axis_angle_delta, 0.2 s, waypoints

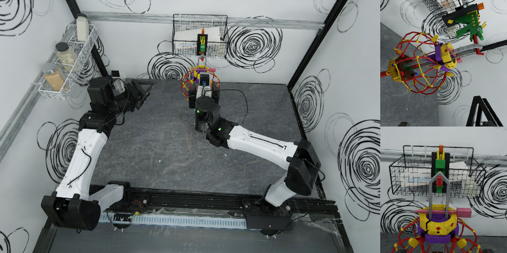R 353 -11 384, 100 1 1, 1 -100 3, 62. L 318 193 383, 75 -62 -22, -8 -42 91, 59. Camera -197 24 930, 55 1 -84, 4 -100 1

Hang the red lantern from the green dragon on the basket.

right position: 0.0 0.1 0.7; rotation: 0.89 -0.42 0.16 2.7; gripper: 6.2
left position: 0.0 0.0 0.0; rotation: 0.41 -0.91 -0.07 0.1; gripper: 6.0
